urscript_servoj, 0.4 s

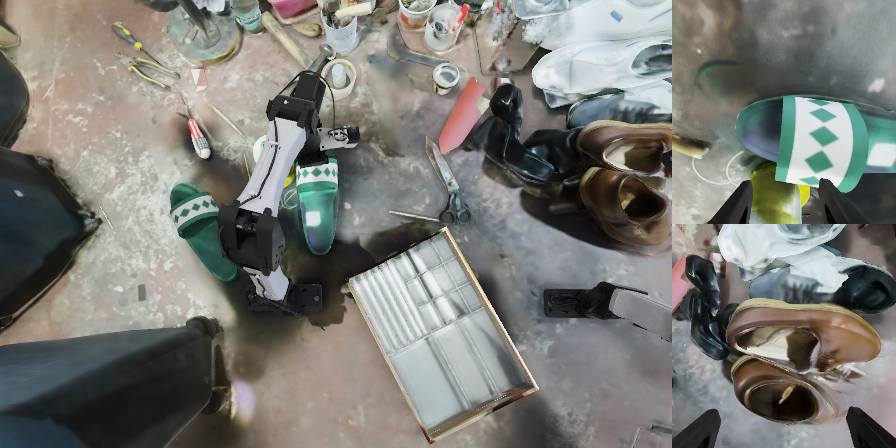R joints -12 77 100 -84 -5 -12, 281 -421 314, 47 1 -88, 2 -100 0, 92. L joints -13 110 95 -73 4 66, 358 286 120, 1 -6 -100, -98 -18 0, 49. Camera 71 157 1011, 12 9 -99, 1 -100 -9
servoj([-0.2116, 1.3504, 1.7389, -1.4641, -0.0934, -0.2064]) # right
rq_move(0) # right
servoj([-0.2356, 1.9226, 1.6549, -1.2703, 0.0638, 1.1542]) # left
rq_move(118) # left

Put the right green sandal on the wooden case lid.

servoj([-0.2562, 1.8459, 1.5546, -1.2759, 0.0245, 1.2330]) # left
rq_move(117) # left
